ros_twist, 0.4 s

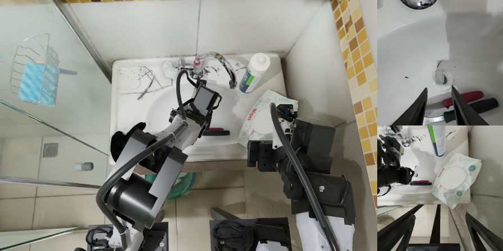R 238 -197 159, 46 0 -89, -2 -100 -1, 90. L 389 -28 -32, 42 -8 -90, -22 -98 -1, 42. Camera 136 12 769, 26 -2 -97, -4 -100 1

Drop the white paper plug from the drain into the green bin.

right_twist: {linear: {x: -0.002, y: 0.000, z: 0.000}, angular: {x: 0.01, y: 0.01, z: 0.00}}
right_gripper: {position: 0.090}
left_twist: {linear: {x: 0.029, y: -0.014, z: -0.025}, angular: {x: -0.02, y: -0.02, z: 0.00}}
left_gripper: {position: 0.042}
